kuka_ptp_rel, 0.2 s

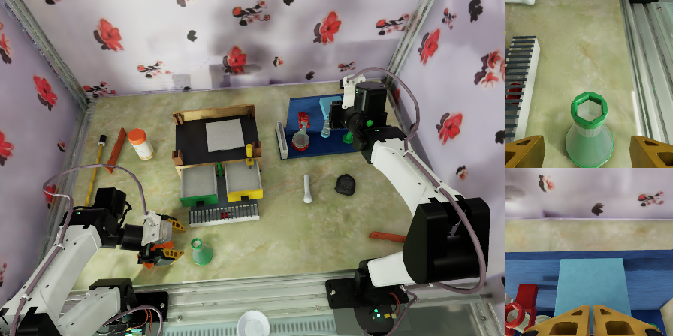R joints 3 82 60 -6 0 0, 444 -283 221, 88 4 -48, 5 -100 0, 0. L joints -3 57 30 -60 60 87, 126 156 118, 0 -87 -50, -100 0 1, 50. Camera -117 -19 841, 52 -2 -85, -7 -100 -2

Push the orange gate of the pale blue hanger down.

R: PTP_REL {A1 0.01, A2 -0.01, A3 -0.07, A4 0.05, A5 0.04, A6 0.00}
L: GRIP(50.6)
